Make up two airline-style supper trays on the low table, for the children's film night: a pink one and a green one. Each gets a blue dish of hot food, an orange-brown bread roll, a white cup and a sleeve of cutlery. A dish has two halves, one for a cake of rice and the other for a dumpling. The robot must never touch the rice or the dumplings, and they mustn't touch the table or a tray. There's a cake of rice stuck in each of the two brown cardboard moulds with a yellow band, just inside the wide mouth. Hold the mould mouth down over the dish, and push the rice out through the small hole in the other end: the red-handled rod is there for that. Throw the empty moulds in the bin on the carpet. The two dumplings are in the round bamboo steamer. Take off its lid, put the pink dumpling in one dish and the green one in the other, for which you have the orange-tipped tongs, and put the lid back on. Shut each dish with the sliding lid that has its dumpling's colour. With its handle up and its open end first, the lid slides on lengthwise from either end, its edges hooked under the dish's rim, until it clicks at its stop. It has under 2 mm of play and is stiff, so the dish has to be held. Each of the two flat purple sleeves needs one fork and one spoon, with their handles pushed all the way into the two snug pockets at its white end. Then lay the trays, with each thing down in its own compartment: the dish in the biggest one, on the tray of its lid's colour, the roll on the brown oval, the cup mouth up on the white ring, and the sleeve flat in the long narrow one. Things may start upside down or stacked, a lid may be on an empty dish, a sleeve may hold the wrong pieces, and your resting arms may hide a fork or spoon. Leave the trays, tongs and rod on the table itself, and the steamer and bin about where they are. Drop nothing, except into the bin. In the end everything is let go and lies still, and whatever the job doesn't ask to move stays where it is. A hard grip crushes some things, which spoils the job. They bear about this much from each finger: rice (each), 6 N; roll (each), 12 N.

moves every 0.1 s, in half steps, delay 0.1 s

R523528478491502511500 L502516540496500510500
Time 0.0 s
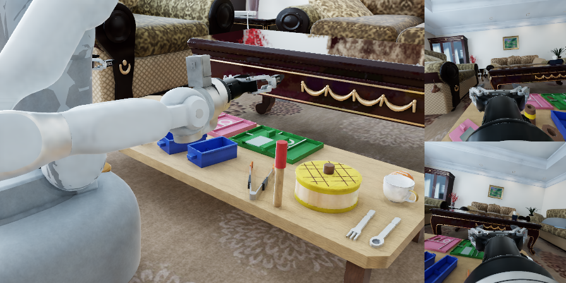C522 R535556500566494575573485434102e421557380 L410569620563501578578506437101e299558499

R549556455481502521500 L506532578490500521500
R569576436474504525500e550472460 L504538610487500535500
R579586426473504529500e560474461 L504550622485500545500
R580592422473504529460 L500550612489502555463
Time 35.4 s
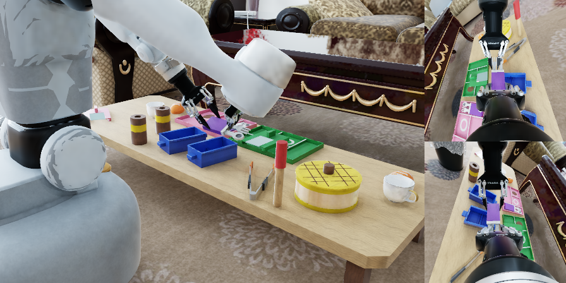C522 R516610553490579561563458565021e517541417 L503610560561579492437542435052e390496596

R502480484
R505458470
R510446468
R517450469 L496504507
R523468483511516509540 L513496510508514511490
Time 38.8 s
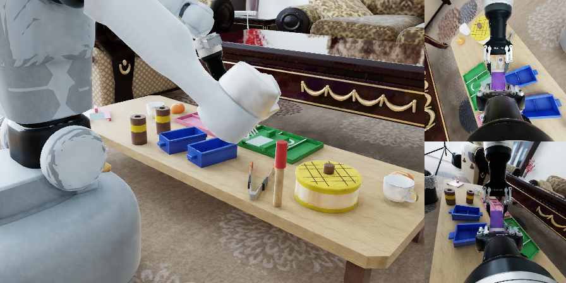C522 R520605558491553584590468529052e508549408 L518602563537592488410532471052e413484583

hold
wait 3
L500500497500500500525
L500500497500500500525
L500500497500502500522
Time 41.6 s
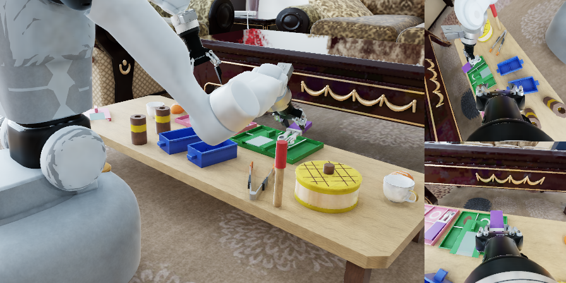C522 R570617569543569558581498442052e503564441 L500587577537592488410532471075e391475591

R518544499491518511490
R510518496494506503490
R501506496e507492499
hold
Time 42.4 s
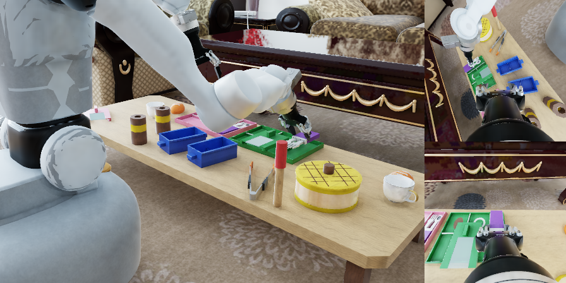C522 R576625570544577547572500431052e505561452 L500587577537592488410532471075e391475591

hold
hold
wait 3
R500518500501500499490
R499536501504500499490
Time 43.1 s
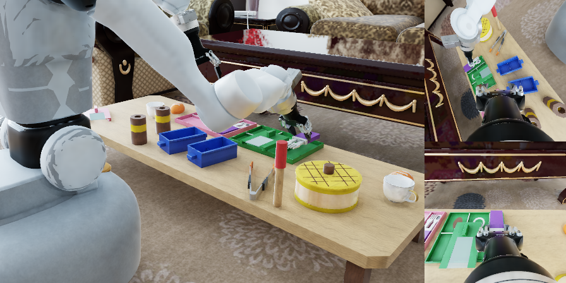C522 R577626569544577546572500431052e506561451 L500587577537592488410532471075e391475591

R496546496
R494542497e513488502
R499524501e518482502
R506512497
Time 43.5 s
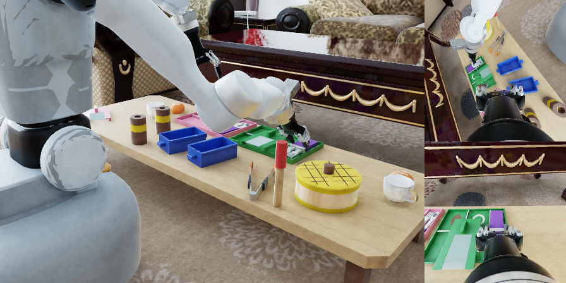C522 R576633570544576548572502431052e506561451 L500587577537592488410532471075e391475591

R501508499499500499514
R500502500500500500505
hold
hold
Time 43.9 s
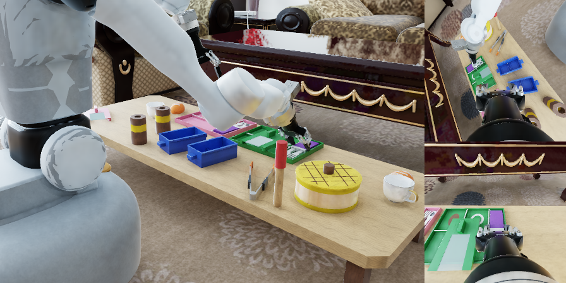C522 R577634569545575548572501431055e507560451 L500587577537592488410532471075e390475591

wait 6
R486476486 L473510529493482496500
R473450473 L446520559485464490500
R486434449500512497500 L417536584480450488500
R501432432501524496500e509492438 L406544587478444488500
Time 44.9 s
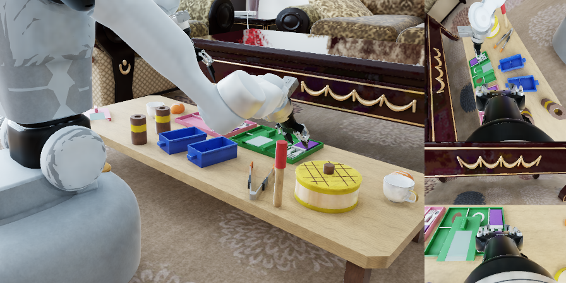C522 R574629564546576546571501429056e507560445 L493589586544589489419535454075e379478594

R522446411503536497540e509490441 L403546589476444487523
R545454397500544494540 L403544592476446487523
R552468390501552496532 L403544592476446487516
R559472389501556496513 L406542595479446487505
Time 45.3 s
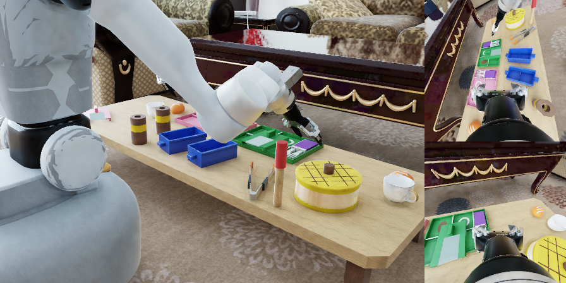C522 R580619545559575531548499412091e507561436 L475596606557582496448532421096e354488597

R564482390501560496500e494506500 L404544594479446487500
R563484393503562497500e497504514 L406542595479446487500
R569488391501560496500 L404542599478444488500
R571490392501562496500 L405540601478444486500
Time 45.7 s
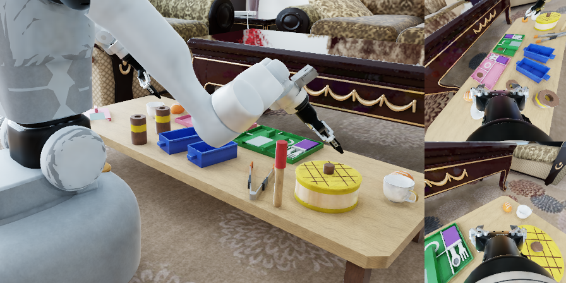C522 R593615522569573504506499400099e505563436 L456604626564576507486521403098e336496594

R568494392500558497500 L405540601480444486500
R568494398500554497500 L405542598479444487500
R556496412500544497500e501498541 L424532580482454490500
R543498430500536497500e500500540 L436528569486462491500
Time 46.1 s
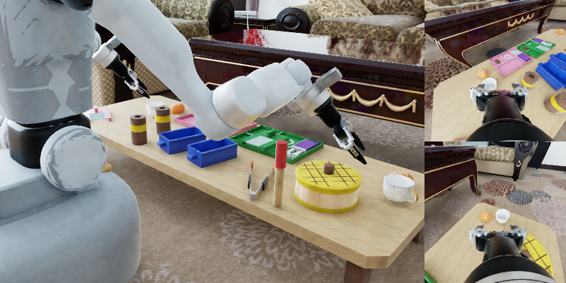C522 R607614501567571477467500406099e505562443 L439611645566572522526506404098e327502590

R519504462500522500500 L466514536493480496500
R507500485500508500500 L484508513497494500500
hold
hold
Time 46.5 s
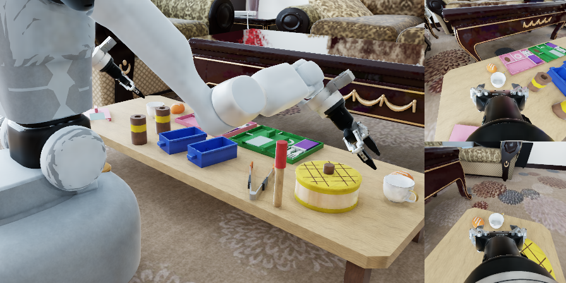C522 R611614494564570469456501410099e505562447 L432613652565571527538500407098e325503589

R500496497
R500496497
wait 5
R516516493500504500500 L513518502500492500500
R531532486499508501500 L528534503500484500500
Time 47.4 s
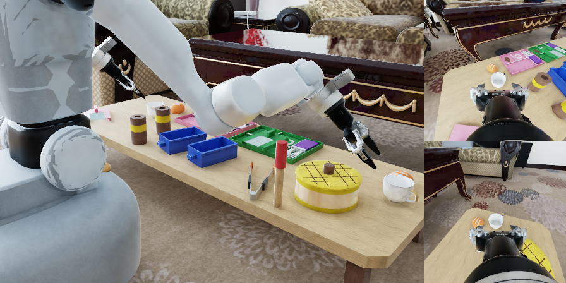C522 R611614494564570469455501410099e505562447 L432613652565571527538500407098e325503589

R533540485499508501500 L535542499500488500500
R530540485 L535538502500490500500
R526538483 L527534510500494503500
R524532485 L525530512
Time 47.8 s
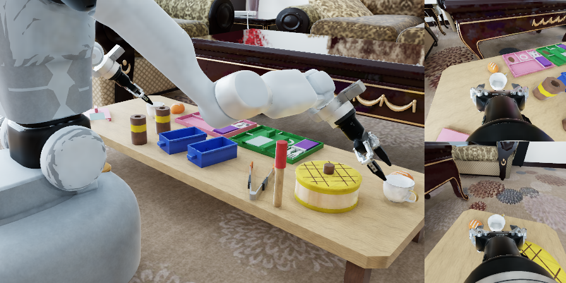C522 R618621490563570466452501413099e507560452 L440621653562571533547500412098e334506593

R523530489 L522528517
R521530490e502490528 L521530516
R514522492e501494524 L514520511
R504516496 L506510509
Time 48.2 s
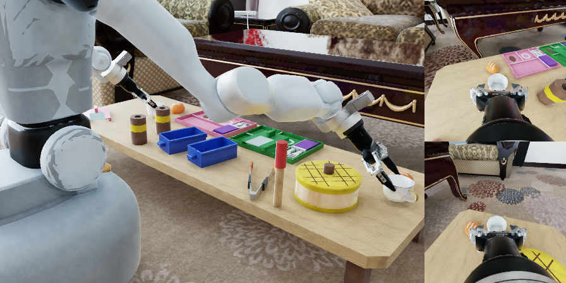C522 R623626488563570466452501412099e508558455 L444627655562571533547500412098e342509596

R501506501500502503492 L501504504500500500492e516492504
R500502506501500501492 L501502501500500500492e513490504
R500498506500500500484 L499498501501500501484
R499502504500500500484 L499498504501500499484
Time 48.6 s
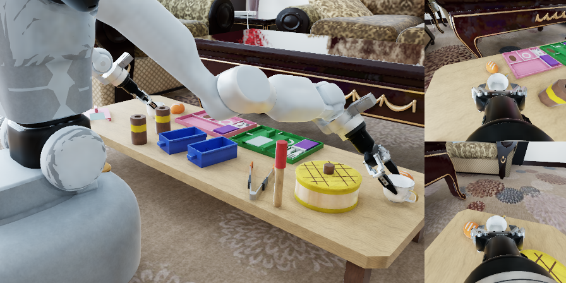C522 R624628487562570465451501413090e508557457 L445628656562571533547500412090e345509597

R500502503500500500484 L501498501501500499484
R500500506500498500484 L496500501500500500484
R499500501500498500484 L499500499500500500484
R499500501500500500484 L499500499500500500484
